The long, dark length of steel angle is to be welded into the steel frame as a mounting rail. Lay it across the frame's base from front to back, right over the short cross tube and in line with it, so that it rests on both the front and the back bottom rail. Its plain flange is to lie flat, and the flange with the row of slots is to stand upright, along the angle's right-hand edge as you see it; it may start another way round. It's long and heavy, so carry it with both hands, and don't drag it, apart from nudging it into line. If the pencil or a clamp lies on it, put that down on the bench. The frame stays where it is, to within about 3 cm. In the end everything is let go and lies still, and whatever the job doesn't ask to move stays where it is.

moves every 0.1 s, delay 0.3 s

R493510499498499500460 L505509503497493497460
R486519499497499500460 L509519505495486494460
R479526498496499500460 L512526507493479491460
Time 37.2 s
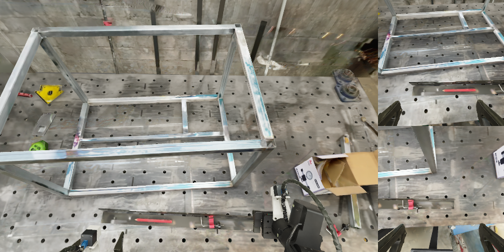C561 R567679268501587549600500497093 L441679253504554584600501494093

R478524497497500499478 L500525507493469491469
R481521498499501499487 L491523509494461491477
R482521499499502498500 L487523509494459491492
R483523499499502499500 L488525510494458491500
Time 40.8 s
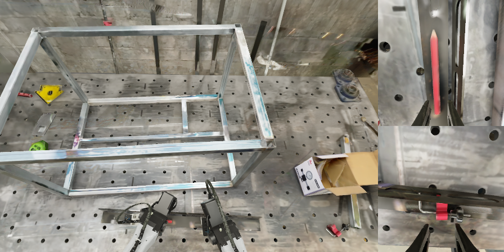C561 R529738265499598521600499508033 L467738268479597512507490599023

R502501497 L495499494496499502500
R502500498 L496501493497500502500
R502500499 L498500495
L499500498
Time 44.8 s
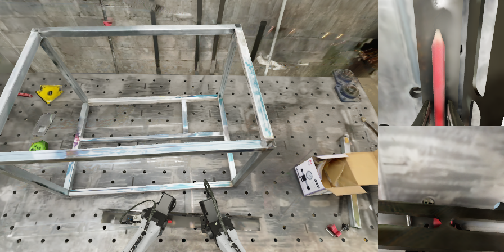C561 R529751267500598518600498508033 L466751268477597509506492600023

hold
hold
hold
hold
R500500500500500500479 L501500499500500500485
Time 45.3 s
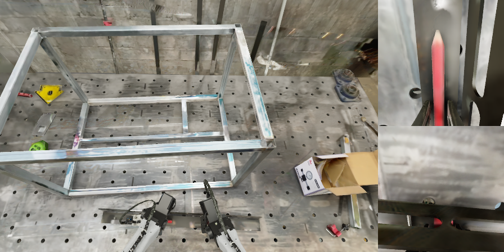C561 R528751267500598518600499508033 L465752268477597509506492600023

R500500500500500500479 L501500499500500500485
R500500500500500500488 L501499500500500499492
R500500500500500500492
R500500500500500500492
R500500500500500500492
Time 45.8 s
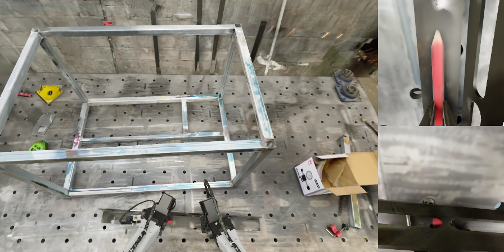C561 R528751267500598518600499508020 L465752268477597509506492600012

L501499500500500499505
hold
R501486490 L502485494498500500500
R503471481 L503471488497500500500
R505470469 L506471478496500499500
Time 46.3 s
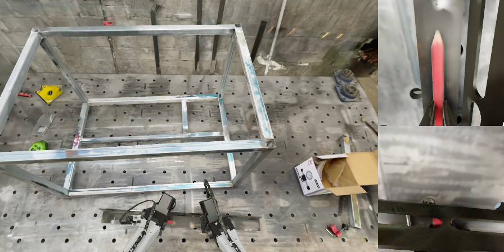C561 R528751267500598518600499508020 L465752268477597509506492600012

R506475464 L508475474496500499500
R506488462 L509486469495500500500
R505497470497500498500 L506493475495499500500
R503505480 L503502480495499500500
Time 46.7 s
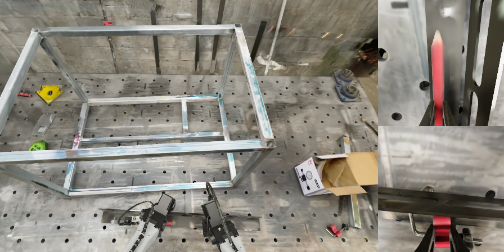C561 R530743262498598522600500508013 L466745264477597507506494600012

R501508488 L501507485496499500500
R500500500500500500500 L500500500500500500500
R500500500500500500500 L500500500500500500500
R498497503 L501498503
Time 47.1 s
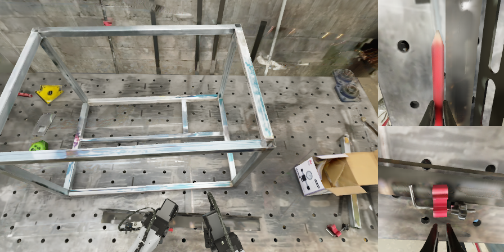C561 R531745253500599516600499509012 L467745259477597503506499600012

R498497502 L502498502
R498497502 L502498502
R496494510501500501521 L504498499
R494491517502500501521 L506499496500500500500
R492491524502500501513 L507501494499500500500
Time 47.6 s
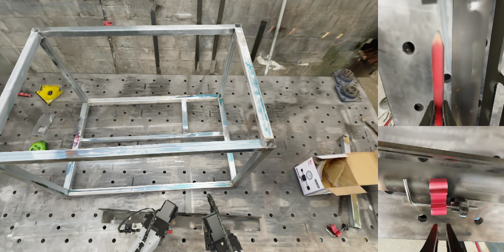C561 R532746252500599516600498509012 L467746258477597502506500600012

R492492527503500501500 L507503492498501500500
R493500523503500501500 L505506493
R495505519503500501500 L504508493
R495507516504500501500 L503509495
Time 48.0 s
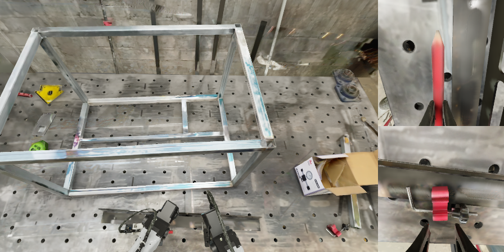C561 R530745257500599515600498508033 L468746258477597502507499600012

R496503513504500501500 L504506497
R496503511504500501500 L504505499
R498505508 L504505499
R499508506 L503506498
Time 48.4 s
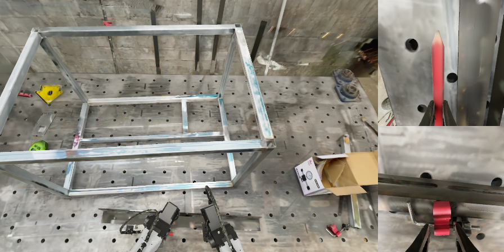C561 R530748261500599517600499508033 L468748256476597501507501600012

R500510505 L503506498
R500509505 L503506498
R500506505 L503505499
R499503505 L503503498
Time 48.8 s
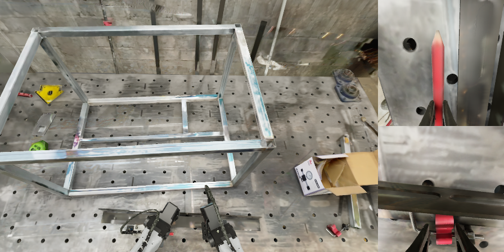C561 R529750262500598518600499508033 L468749256476597501507501600012

R499501504 L503502498
R500501503 L503502498
R500500503 L503502498
R500501502 L502501498
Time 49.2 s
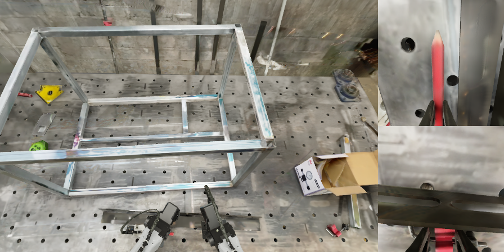C561 R529751262499598518600499508033 L468750256477597501507501600012

L501501499
L501500499
hold
hold
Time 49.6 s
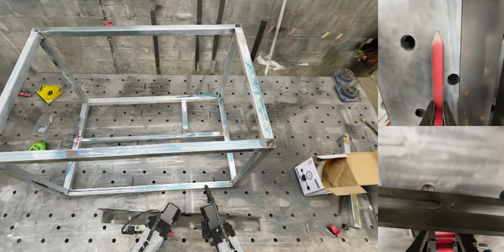C561 R529751263499598519600499508033 L468750256477597501507501600012

hold
hold
R502500500501500499474 L499501500500500500523
R503501499501500499474 L499502500500500500523
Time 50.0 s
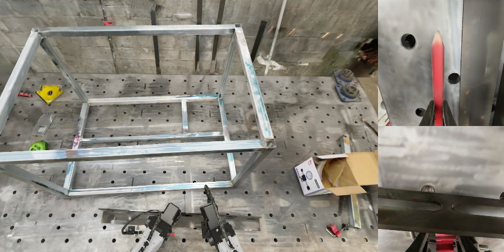C561 R529752263499598519600499508033 L469750256477597501507501600012

R503502499500500499486 L500487500500500499515
R502502499500500499488 L502471502
R502501499500500499488 L503463503500500498500
R502502499500501499488 L507454507501500495500
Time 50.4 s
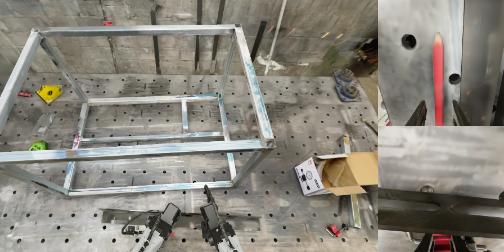C561 R529752263500598519600499508020 L469751256477597500507501600033

R502502499 L509453505500499493500
R502501499 L508459502498499493500
R503494495 L514462506498500492500
R503488491 L518465509498500492500
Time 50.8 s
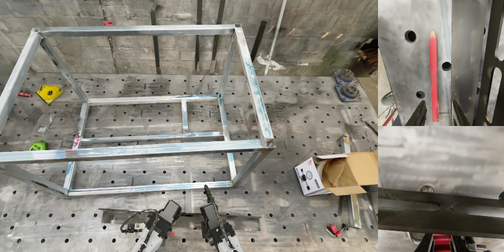C561 R529752263500598519600499508020 L471740258481598502507500600033

R503485490 L518470510498500493500
R502483486 L524480513497501493500
R501483483 L529489515496502492500
R501485480 L531492517497502492500
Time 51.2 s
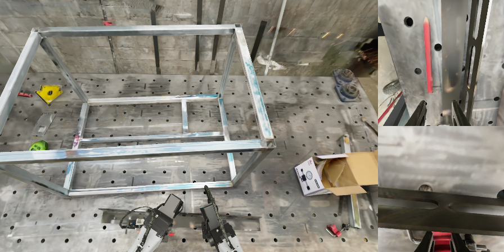C561 R530751262501598519600497508020 L477729263489599502506498600033

R500491477 L535498519499503491500
R500496478 L533503518500503491500
R500499479 L531506519500502491500
R499497486 L524503517502501492500
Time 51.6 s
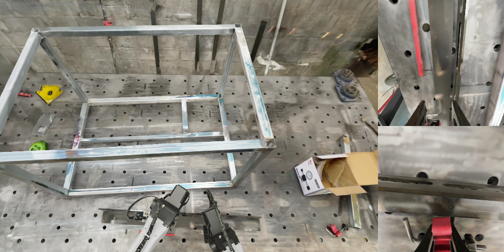C561 R531748258501598520600497507020 L486728268496600499508502600033

R497498492 L520503516503500492500
R497499495 L517504513503500493500
R496501496 L515507513503500493500
R495501498502500503490 L514508512503500494500
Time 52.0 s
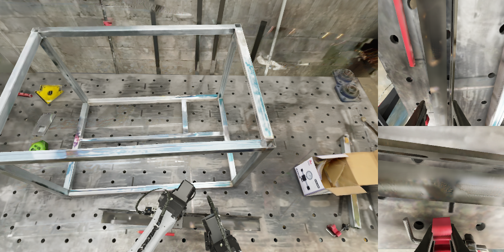C561 R532749252502598518600496507020 L492731270501600496509504599033

R494499501503499503490 L512507510503500495500
R494498501503499503490 L510507508502500496500
R494497502503499503490 L509508507501500496500
R494498501503499503490 L508508506501500496500
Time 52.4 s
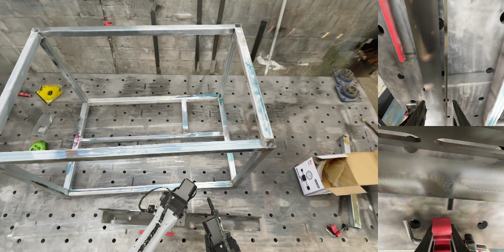C561 R533752250503599517600496507020 L495733273506600498510502600033

R494499501503499503490 L508507506501500496500
R494499501502499503490 L506505505
R494500501 L505502505
R494500501 L503501503
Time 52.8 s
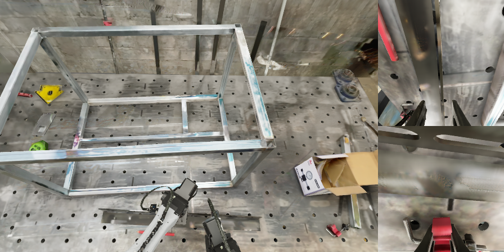C561 R533752250502598518600496507020 L497736274507600498510501600033

R494500501 L502501503
R494500501 L502501503
R494500501 L502500503
R494500501 L501500502
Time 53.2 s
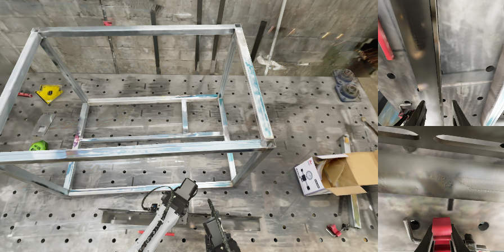C561 R533752250502598518600496507020 L497736274509600498510501600033

R494500500
R495500500
R495500499
R496500499
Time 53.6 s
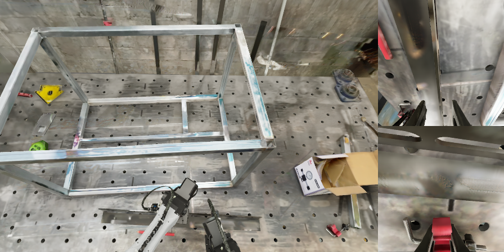C561 R533752251502598519600497507020 L498736275510600499510500600033

R496500499
R497500499
R497500499
R498500499
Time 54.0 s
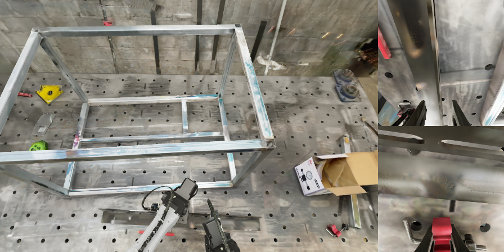C561 R533752251502598520600497508020 L498736275510600499510500600033

R498500499
hold
hold
hold
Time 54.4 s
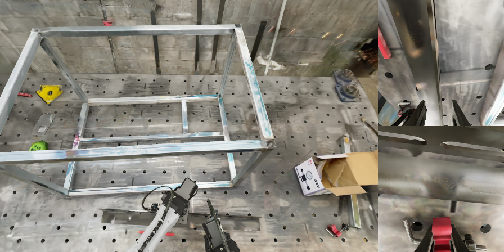C561 R532752251501598520600497508020 L498736275510600499510500600033

R501500498
R501500498
R501500498
R501500498
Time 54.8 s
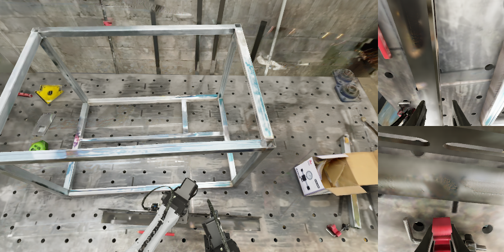C561 R532752251500598520600498508020 L498736275510600499510500600033

R501500498
R501499498500500499514
R501498498500500499514
R504478501500498499512
R506457506502496500500
R508449510504488502500
R510452513505481504500
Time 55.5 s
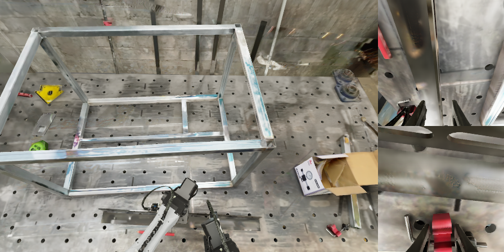C561 R531752249500598518600499508033 L498736275510600499510500600033

R515464509503475503500
R515470507502471502500
R515471511504468503500
R515470515506467504500
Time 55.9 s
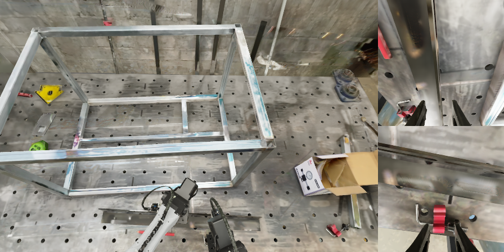C561 R534739252494597522598502519033 L498736275510600499510500600033

R517473517507466505500
R517476517507465505500
R518482518507465505500
R518486518507465506500
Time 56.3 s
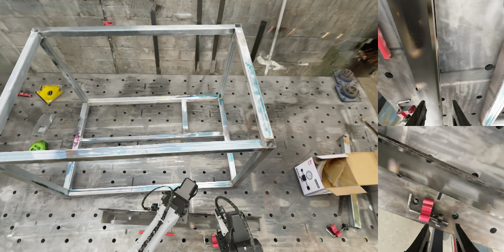C561 R541732255484596521590506543033 L498736275510600499510500600033

R519488518507465506500
R519489519508464506500
R519492518508464507500
R519495517508465507500
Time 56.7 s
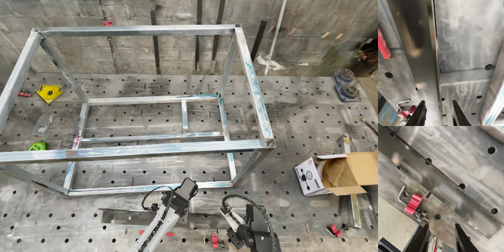C561 R548730261473594519575509566033 L498736275510600499510500600033

R519498516508466507500
R519500515508466507500
R512498510506474506500
R511500507506477506500
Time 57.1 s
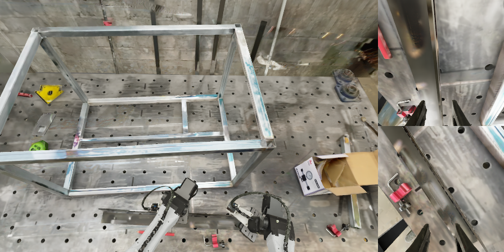C561 R556731266462592513552509585033 L498736275510600499510500600033

R509500505505479505500
R511501506504480505500
R508500504503485505500
R505500502502487505500
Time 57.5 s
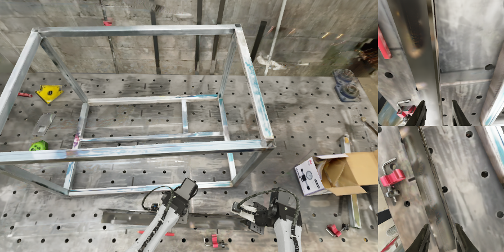C561 R560733270456589508530506595033 L498736275510600499510500600033

R504500500502489505500
R505502501501490504500
R505503500501490504500
R505503500501490504500
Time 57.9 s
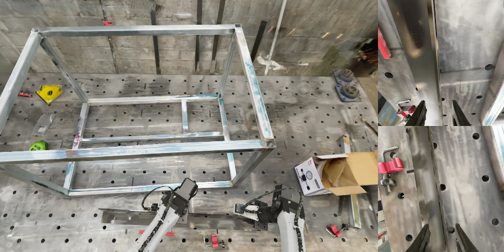C561 R562735272453588504516504599033 L498736275510600499510500600033

R505503501501491504500
R504500500500493504500
R503497499500496504500
R502495498499498503500
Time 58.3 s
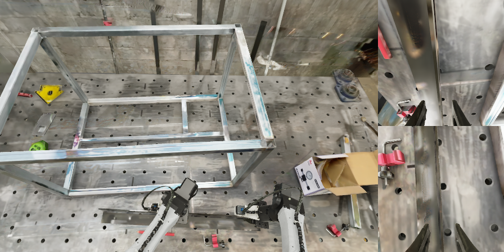C561 R563738272452588501507502600033 L498736275510600499510500600033

R502495498499499503500
R502495498498500503500
R502495498498500503500
R502496498498500503500
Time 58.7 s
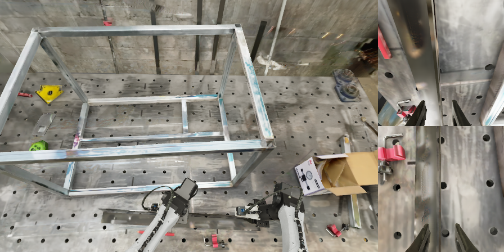C561 R564738273451587501503501600033 L498736275510600499510500600033

R500498498
R499499498
hold
hold
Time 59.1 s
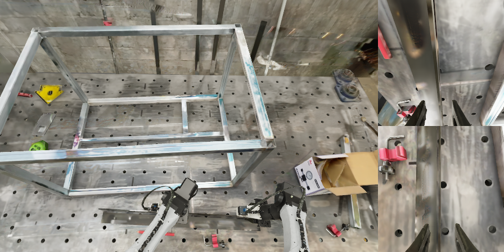C561 R564737272449586500503502600033 L498736275510600499510500600033

hold
hold
hold
R501510500 L500508499
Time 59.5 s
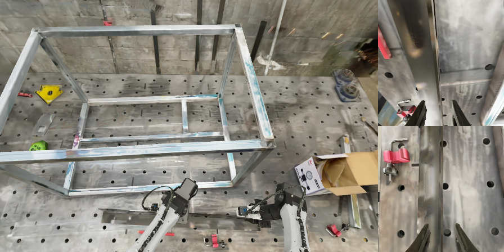C561 R564737272448586499503503600033 L498736275510600499510500600033

R501518499501501499500 L500515499
R502524499 L500518500
R501520499 L502513504
R502518502 L504510506
R502517503 L504509506
R501517501 L503510505
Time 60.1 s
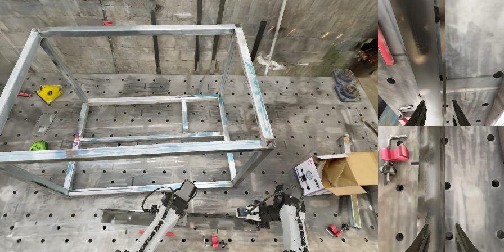C561 R564741271448585498503504600033 L497741273508600496510503599033

R501517500 L503510505
R501516500 L503509506
R501515500 L503509506
R501515500 L503509505
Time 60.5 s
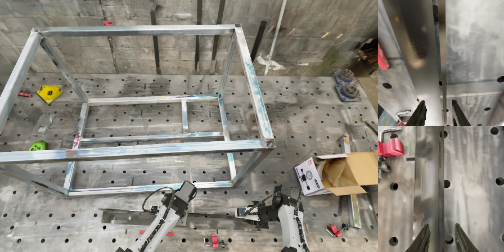C561 R564744271448586499503503600033 L497744273509600497510502600033

R501513500 L503507504
R501510500 L503505505
R500508500 L503502505
R500506499 L503502505
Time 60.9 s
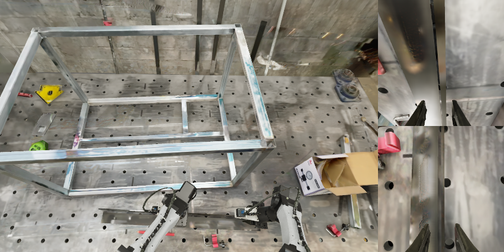C561 R564747272448586499503503600033 L497746273509600497510502600033

R500506498 L503501504
R500506498 L502501504
R499506498 L502501503
R500505498 L501501502
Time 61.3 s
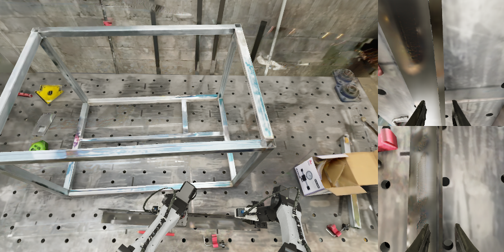C561 R564748272449586500503502600033 L497746274509600498510501600033

R500503500
hold
hold
hold
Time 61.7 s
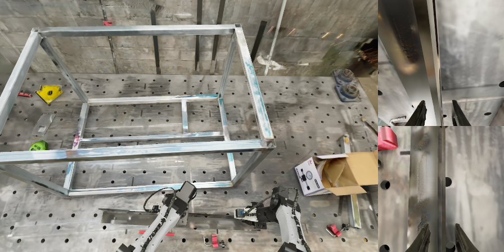C561 R564749271449586500503502600033 L498746275510600499510500600033

hold
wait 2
R500500499499500500466 L500500500500501501466
R500500499499500500466 L500500500500501501466
R500500499499500500485 L500499500500500501485
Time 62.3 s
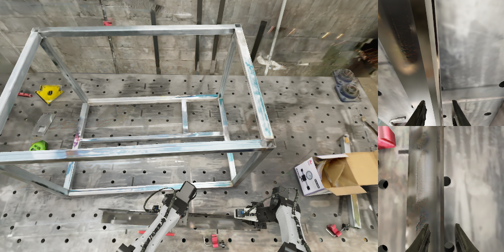C561 R564749272449586500504502600033 L498747275510600499510500600033

hold
R500479500500500501500 L500476500499504501500
R500457500 L501453501499505502500
R500437501500500503498 L501431501500505503498
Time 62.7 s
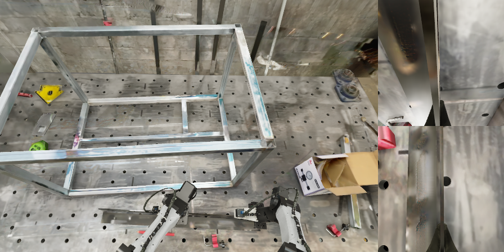C561 R564749272449586500504502600003 L498747275510600499506500600003

R499422502501500504498 L500414501502505503498
R497438498502500503498 L497431497502505503498
R494459493501499503498 L494452491501505503498
R492479489499499503498 L492472486500504503498
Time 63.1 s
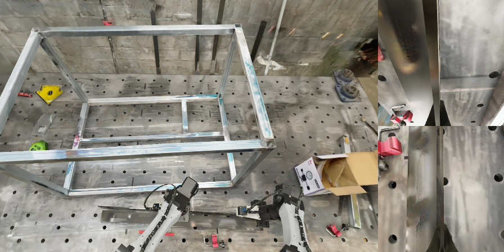C561 R566738274449586500505504600003 L500736278509600497506502600003

R492484492500498503498 L492477487500504503498
R492484495502498503498 L493477491502504503498
R493484496502498503498 L493477492503504503498
R493485498503499503498 L493478494503504502498
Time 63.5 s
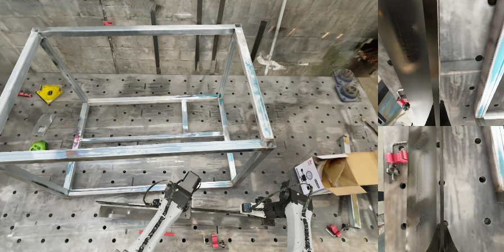C561 R567732273449586499506505600003 L500729277509599496507504600003

R495487500503499502498 L495481496504504502498
R497491502503499502498 L497488499503504501498
R499497503 L499495500502504501498
R500501503 L500500501501504500498
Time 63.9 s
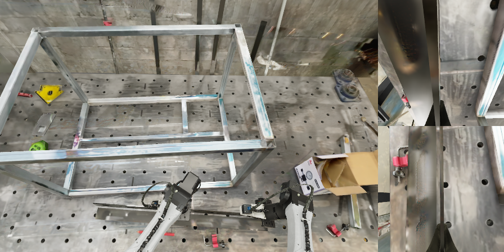C561 R565729271447585499506505600003 L499725276507600496507503600003

R500502502 L500501500501504500498
R500502502 L500501500501504500498
R500502502 L500501500501504500498
R500502502 L500502500500504500498
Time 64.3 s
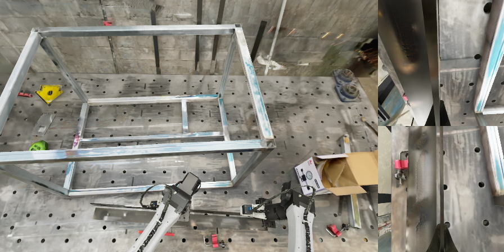C561 R565728272447584500505503600003 L498723276507600498507502600003

R500502502 L500502500500504500498
R500502502
R501502502
R501502501 L500502499
R501502501 L500502498
R500502501 L501502498
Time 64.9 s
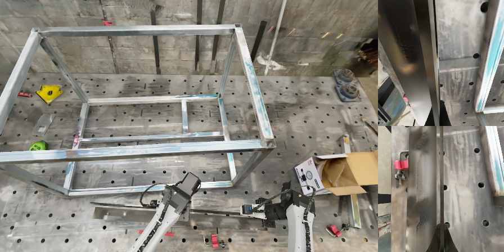C561 R565728272446584500505504600003 L498723276507600499510501600003

R500502501 L501502498
R501502501 L501502498
R501501501 L501502498
R496499494501506500498 L497498506499505504497
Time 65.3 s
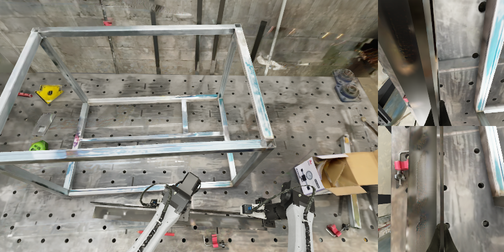C561 R565728272446584500505504600003 L498723276506600499511500599004

R491497487501512501498 L493495513500511509497
R486495481501518502498 L491491522501517514497
R486490481502522501498 L491491529503519516497
R483489484502523500498 L491493533505519518497
R480490486501523500498 L491496534505518519497
R478492489501523501498 L491496537506517520497
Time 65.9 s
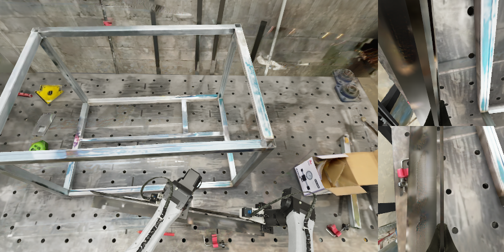C561 R562727267442581508519504598003 L497720280499600500526501597004

R476492492502523501498 L492496540508517520497
R474492496503523502498 L493496542511517521497
R473492499504523502498 L494495544513517521497
R472492504505523503498 L496494548515517521497
